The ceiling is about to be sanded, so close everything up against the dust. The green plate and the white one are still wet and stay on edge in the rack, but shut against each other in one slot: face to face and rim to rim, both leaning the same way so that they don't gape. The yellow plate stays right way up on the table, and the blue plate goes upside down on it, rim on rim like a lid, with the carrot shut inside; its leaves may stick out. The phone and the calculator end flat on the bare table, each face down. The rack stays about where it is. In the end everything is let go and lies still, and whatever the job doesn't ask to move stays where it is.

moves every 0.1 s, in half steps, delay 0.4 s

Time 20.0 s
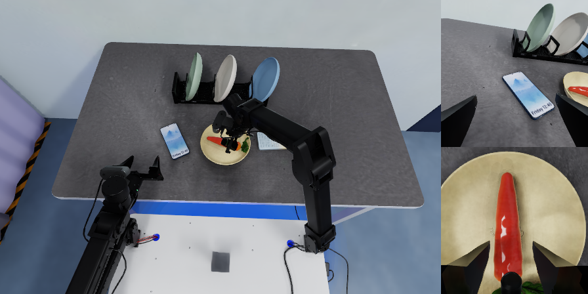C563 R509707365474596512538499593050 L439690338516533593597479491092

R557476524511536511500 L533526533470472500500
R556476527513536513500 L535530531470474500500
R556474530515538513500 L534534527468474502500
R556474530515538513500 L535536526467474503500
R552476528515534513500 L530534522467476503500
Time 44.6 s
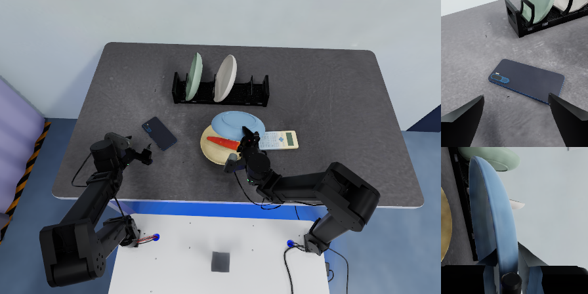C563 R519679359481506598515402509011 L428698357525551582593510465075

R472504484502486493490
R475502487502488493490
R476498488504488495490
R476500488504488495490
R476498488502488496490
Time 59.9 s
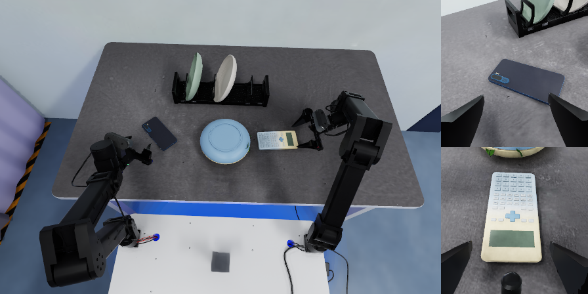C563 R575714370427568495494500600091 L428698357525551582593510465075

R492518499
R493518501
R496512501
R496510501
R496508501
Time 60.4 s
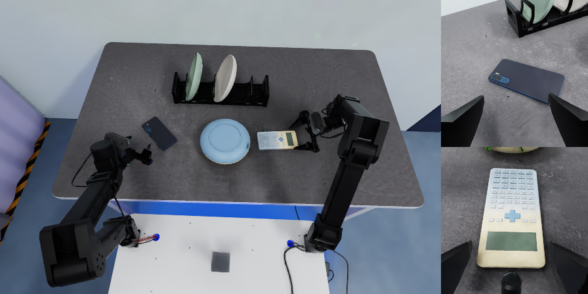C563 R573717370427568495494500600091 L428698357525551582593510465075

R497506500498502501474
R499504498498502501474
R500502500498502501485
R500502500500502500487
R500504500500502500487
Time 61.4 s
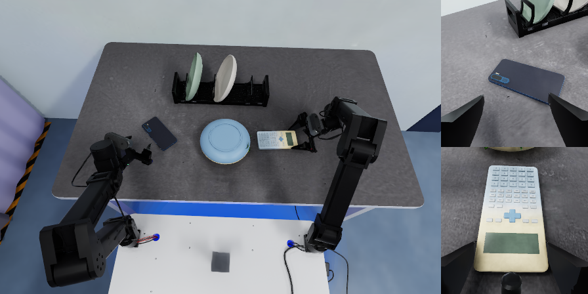C563 R572718370426567496495500600080 L428698357525551582593510465075

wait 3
R497476500498500501504
R496450501498504504500
R487434503497512512500
R479422509497520522500
R470426513495526532500
R466432511491530537500
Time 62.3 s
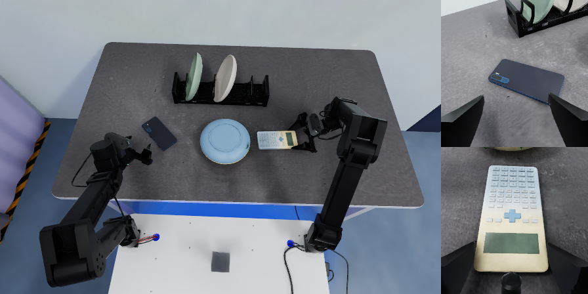C563 R572717369427568495495502600080 L428698357525551582593510465075

R463434514492534539500
R465432520495534539500
R467430523496534541500
R466430521496532541500
R468428520495532539500
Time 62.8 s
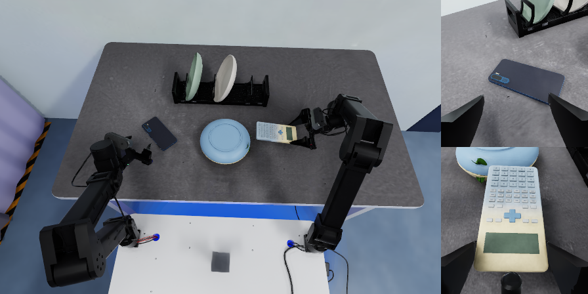C563 R567706370418557505512507599080 L428698357525551582593510465075

R468426520496530541500
R469426522496530541500
R470426520498528540500
R481440518459530545500
R491454512419528552500
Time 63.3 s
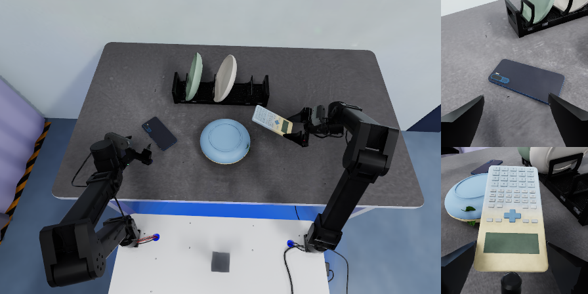C563 R561696373411538525534518592080 L428698357525551582593510465075

R497472502393528558500
R496476498387526557500
R496476498387526557500
R497476500387528557500
R497474500389528556500
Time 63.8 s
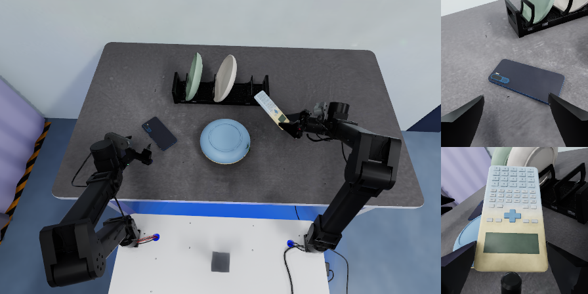C563 R558690376411526537545565561080 L428698357525551582593510465075

R497476500389528556500
R497476500389526556500
R498476501389526556500
R498476501389528556500
R498476501389528556500
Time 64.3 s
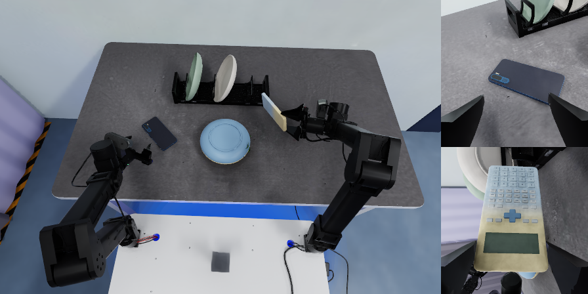C563 R558691376411525538515595472080 L428698357525551582593510465075

R498476501389528556500
R499478498388528554500
R515496493427516536500
R533512487471506518500
R548514480495500506500
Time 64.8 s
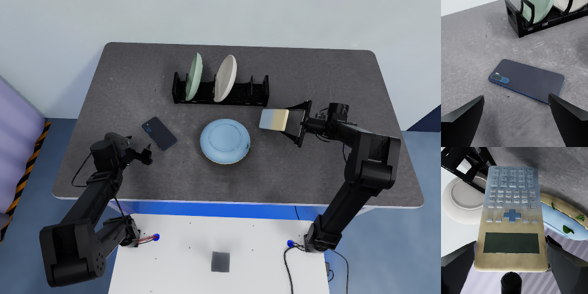C563 R558691376411524538471534411080 L428698357525551582593510465075

R554514478500498500500
R557518476498500494500
R558524473496500488500
R554532476493500478500
R553540477490498470500
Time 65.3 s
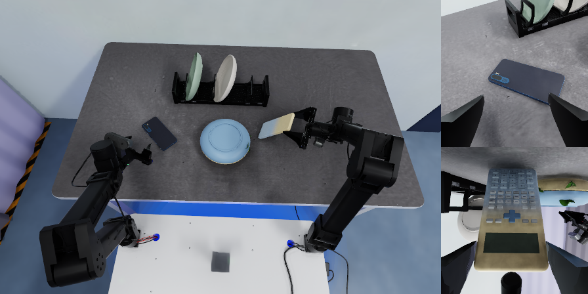C563 R565694373410523538461499408080 L428698357525551582593510465075

R548548478487498464500
R545554480485498461500
R538556483484500459500
R533556487484500459500
R521538491488500471500
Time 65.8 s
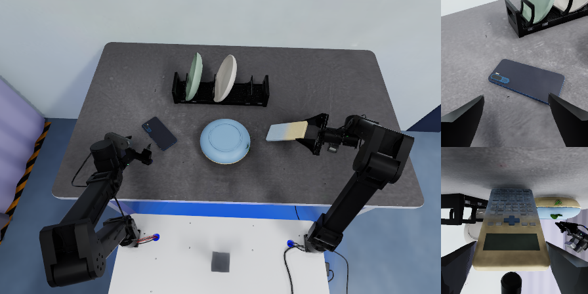C563 R577701368414536536461500408080 L428698357525551582593510465075

R518534494489500476500
R515536493490500477500
R514538495490500477500
R512526496492500483500
R510522497493500488500
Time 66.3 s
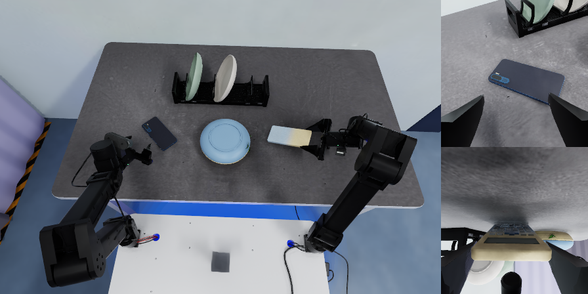C563 R582710366424556532462501408080 L428698357525551582593510465075

R509520498494502489500
R510522497495500486500
R510522497495500486500
R510522497495500486500
R509520498496500488500
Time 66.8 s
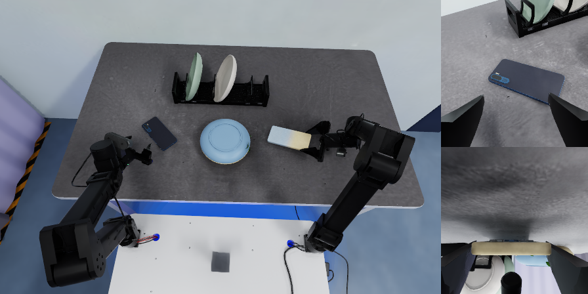C563 R583715365429564530462500408080 L428698357525551582593510465075

R509514498497500490500
R509512498495500491500
R509508498497500492514
R507506499497500492512
R503498500499502498509
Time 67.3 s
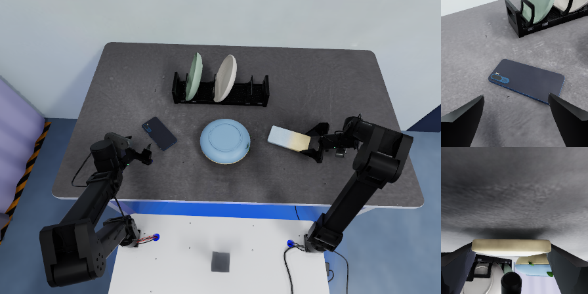C563 R584718365432567529462501408080 L428698357525551582593510465075

hold
hold
hold
hold
hold
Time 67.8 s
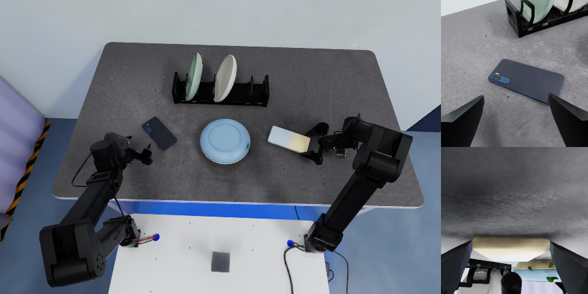C563 R584719364434570528462500408091 L428698357525551582593510465075

hold
hold
R509476493 L520492520500502500493
R521452484 L540484542500502500493
R522434480 L549478553
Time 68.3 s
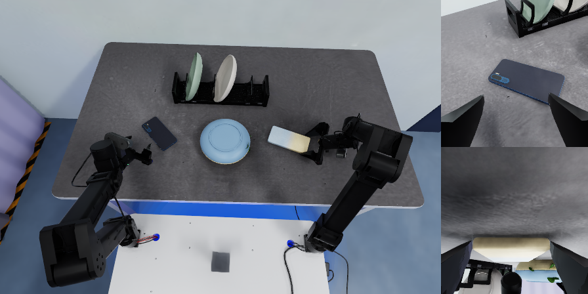C563 R585719364434570528461500408091 L428698357525551582593510465075

R515432473 L547480554502498499494
R507436464 L546478556502498499495
R506438462 L546478556
R503440458502500503500 L547480554502498499495
R498442451 L549482553
R495444448501500502500 L548480552500500500500
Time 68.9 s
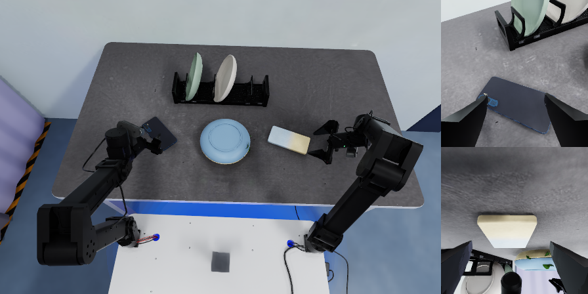C563 R590707359436571528460500408091 L440694368528551581592510462064

R494466466 L546480553
R493486485 L548484552499500498500
R493498498 L548488552
R494496499 L548486552
R496496501 L548486552498500501500
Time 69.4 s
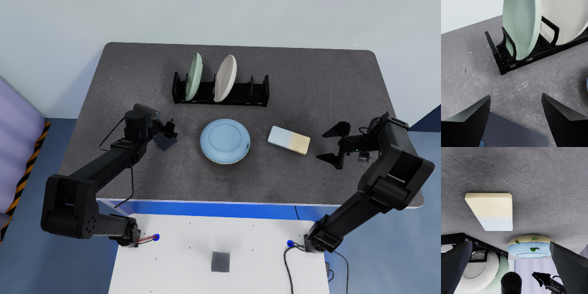C563 R591695349437572529459501409091 L453689381530550582591510461059

R496496501 L544488547
R496496501 L528496529
R496496501 L521500524497498500495
R497496502 L520500525497498500495
R498498501 L522498526
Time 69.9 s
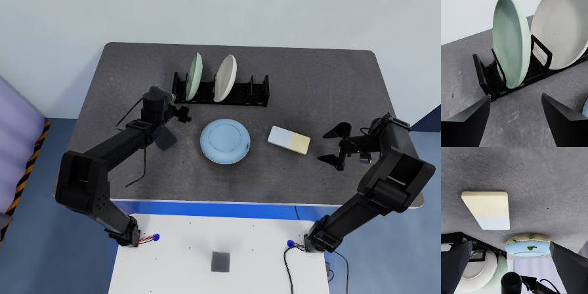C563 R591695348436572528460500409091 L465684394532549581591510459059

L518500519
L514502515
L510504513498500501500
L510504513
L510504513
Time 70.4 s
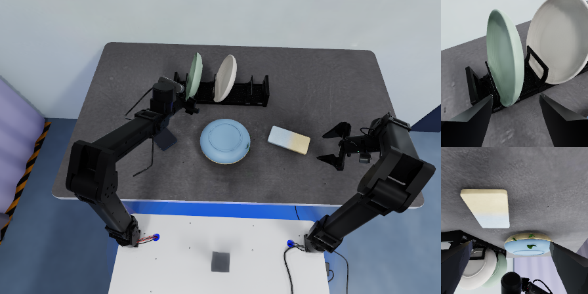C563 R590695349435571529460500408091 L470682399532549581591509459054

L510504513
L509504511
L503506508
L502508503
L498508501
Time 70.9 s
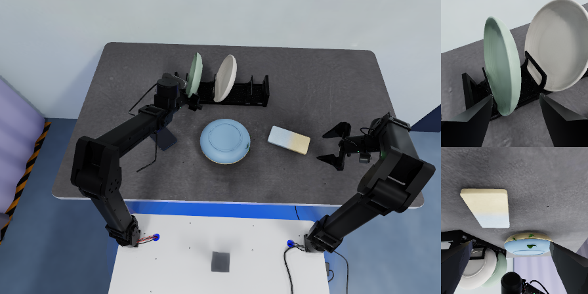C563 R590695349435571529460500408091 L473681402533549581590509458054

L498508501
L498508501
L498508501
L498506501
hold
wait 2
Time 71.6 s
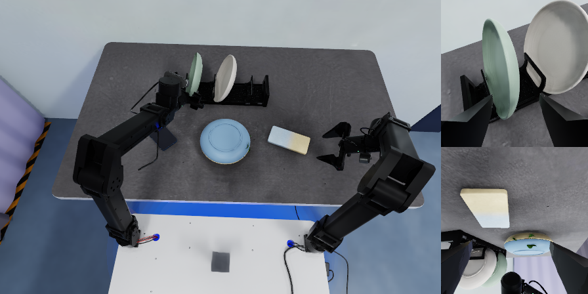C563 R590695349435571529460500408091 L473681403532550581590509458054

hold
L508514524
L517528545
L519536554
L518528549
L513512533
L509508528
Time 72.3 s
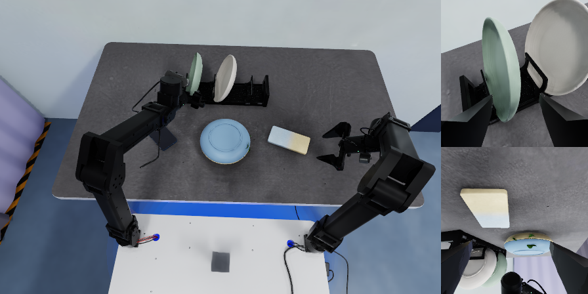C563 R590695349435571529460500408091 L475684407532550580590509458054

L509510528
L511514527
L509512521
L505504514
L502502506500500500460
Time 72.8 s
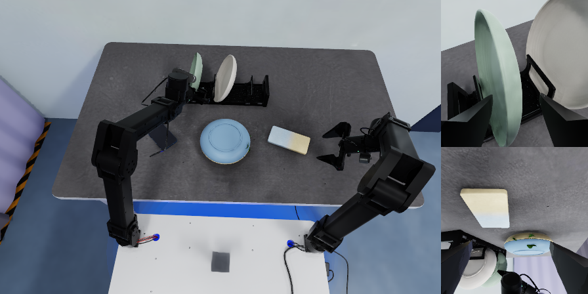C563 R590695349435571529460500408091 L478689416532550580591509459054

L500500503500500500460
L500502500500500500460
L500502500500500500479
L502504499498500501490
L502504499498500501490
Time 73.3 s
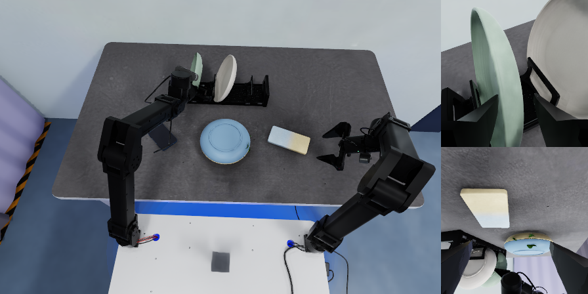C563 R590695349435571529460500408091 L479691419532550580591509459022

L500504500498500501490
L497498500498502491490
L492492499499502483490
L489486499499502476490
L490484497498500474490
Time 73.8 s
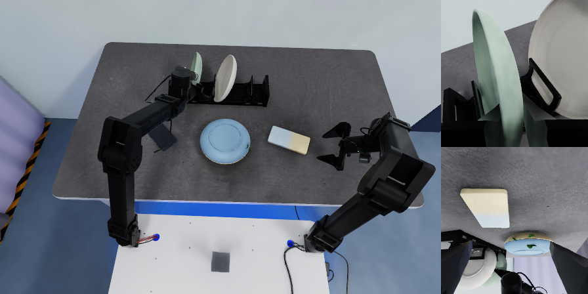C563 R590695349435571529460500408091 L479691419531550581591510459012

L498488497497502482490
L503492498498502491490
L506494495
L506494495
L506494495
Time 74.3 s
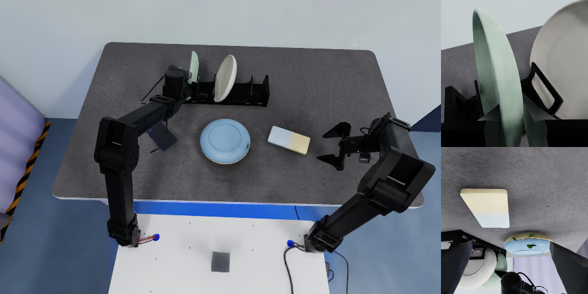C563 R590695349435571529460500408091 L476689419536546581592498460011

L506494495
L505494496
L502496499
hold
hold
hold
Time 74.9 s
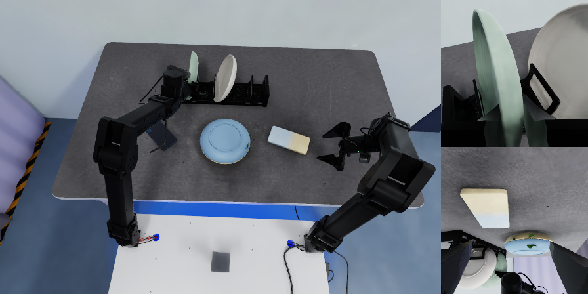C563 R590695349435571529460500408091 L477689419538546580591496459011

L496490501503498490490
L490484503501496482490
L491468505501494482490
L494454505502496486490
L501434504504496495490
L506418505506498501490
L511410504505496506490
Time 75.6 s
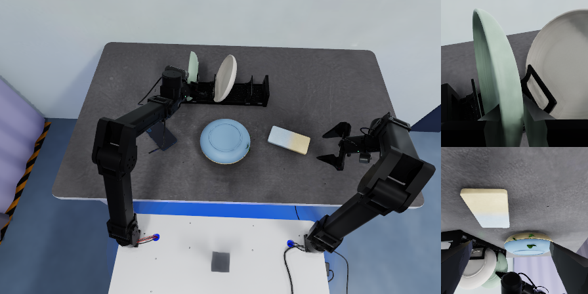C563 R590695349435571529460500408091 L476687418540545580591489460011

L512410503504494512490
L500442503506486524490
L490470503508480529490
L484494505508476537490
L481498508511474540490
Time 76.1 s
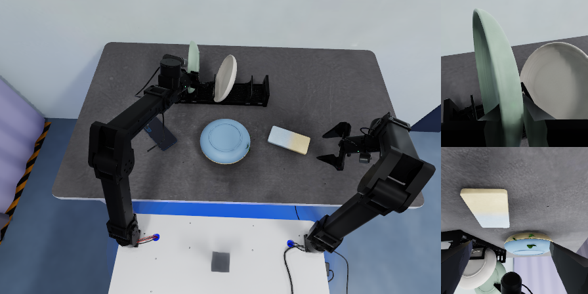C563 R590695349435571529460500408091 L480671418540544580591489461011

L479498509512472541490
L479502509511470540490
L481498508513500569490
L483496508512530597490
L486492508511548615490
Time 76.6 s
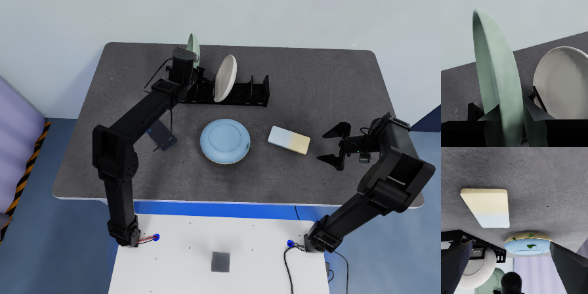C563 R590695349435571529460500408091 L479668417517547587595515474011

L487492510510552621490
L489492509510552621490
L489492509510552621490
L491492507510552621490
L492494506509554622490
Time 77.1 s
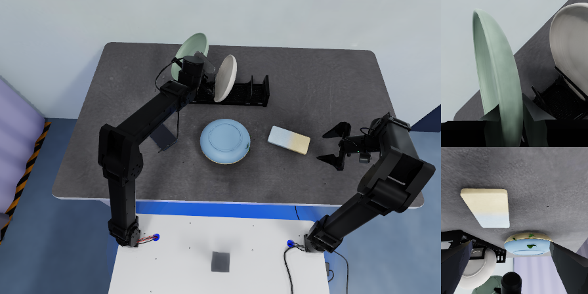C563 R590695349435571529460500408091 L479668417505546588556572459011

L492494506509554622490
L492496506509554622490
L492496506509554619490
L492496506509554619490
L489494506508526592490
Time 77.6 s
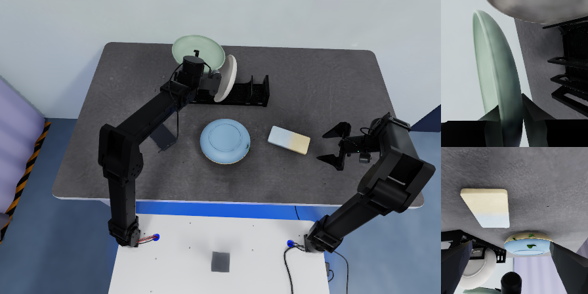C563 R590695349435571529460500408091 L479668418504546589459582460011

L486496505509496564490
L485498504511478547490
L485498504510472543490
L479494506511470540490
L476494506511470540490
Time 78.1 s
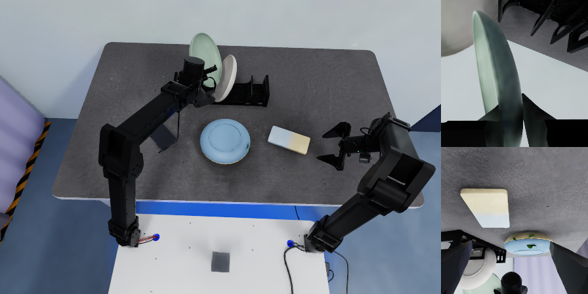C563 R590695349435571529460500408091 L478669418497544590405528483011

L480496503508480527490
L484494502505488514490
L487490503504492505490
L488494501502494503490
L488494501502494503490
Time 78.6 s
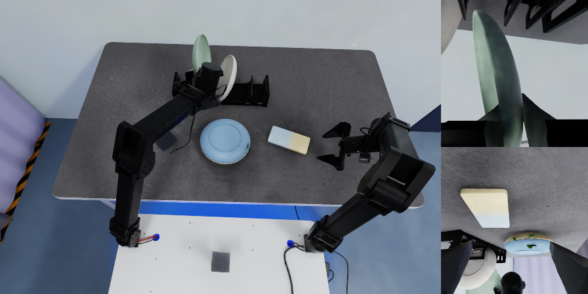C563 R590695349435571529460500408091 L478670418472534590405502469011

L490496503502494503490
L491496502
L494498502
L497498502
hold
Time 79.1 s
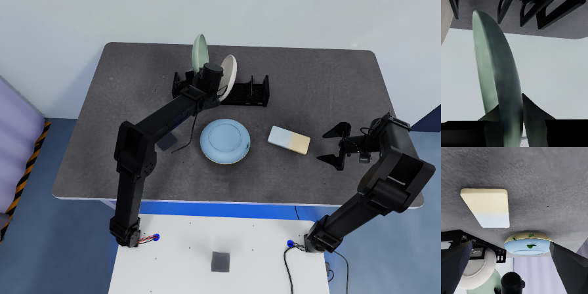C563 R590695349435571529460500408091 L477669418469533589405500467011

hold
hold
hold
hold
L500522500
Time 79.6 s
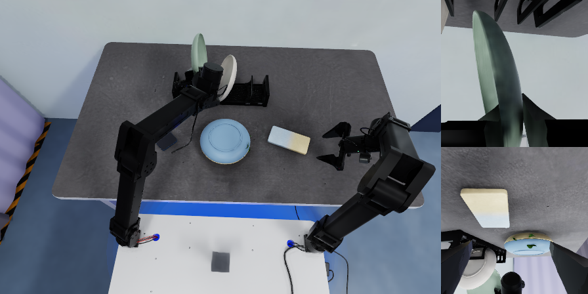C563 R590695349435571529460500408091 L476669418468532589406500466011

L499542498498500504490
L502558499
L503558498495502504490
L503532498
L504526499
L506528501
L506536501497502500490
L504526499
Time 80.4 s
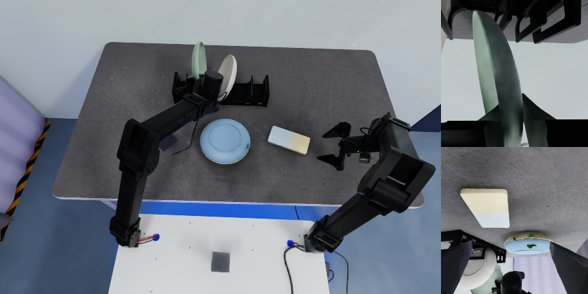C563 R590695349435571529460500408091 L476679418467533588406497466011

L506520498
L506518498
L506522498
L506522498497502500490
L506522498
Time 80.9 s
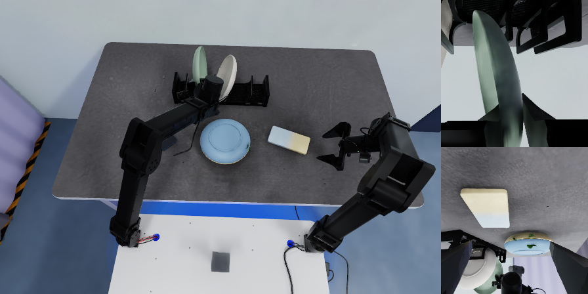C563 R590695349435571529460500408091 L476684418467533589406497466011

L506520498
L503516498
L503512498
L503510498497500500529
L503508498497500500529
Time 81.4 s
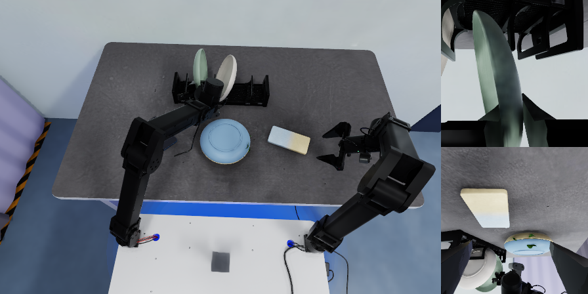C563 R590695349435571529460500408091 L476687418467534588406497467011

L503508498497500500522
L504512495
L504512495
L504512495
L503508498
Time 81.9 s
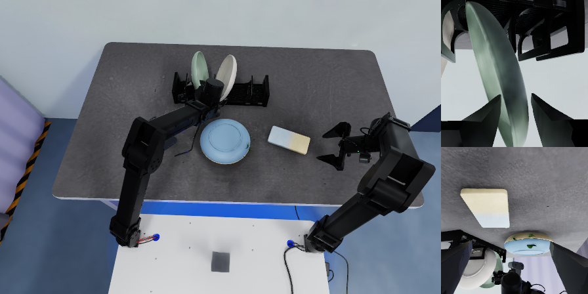C563 R590695349435571529460500408091 L476687419467533588406497466039

L503506498
L502504499
hold
hold
hold
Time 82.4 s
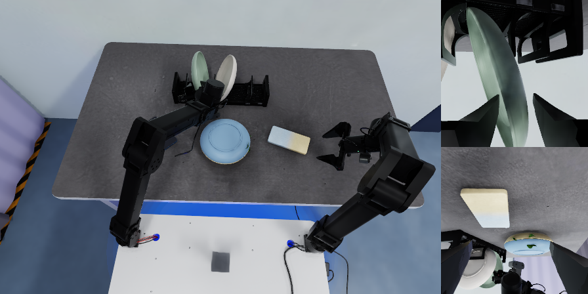C563 R590695349435571529460500408091 L477689418467534588406496466039

hold
L508490478
L517482457
L523472442
L520466441
L516470442
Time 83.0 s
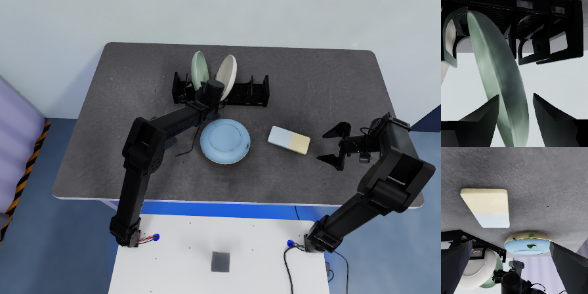C563 R590695349435571529460500408091 L477690417468535588406496467039

L513474442500498500500
L506480462514482459500
L496488485529464417500
L492494499538452392500
L491492502542450384500
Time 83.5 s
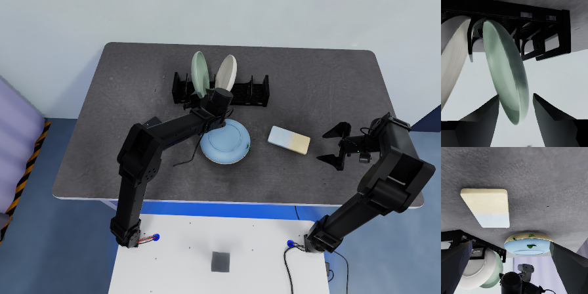C563 R590695349435571529460500408091 L484685403469536588405497468039

L493492501542450381500
L494494502542450381500
L494492502542450381500
L495492504544450380500
L495492504544450380500
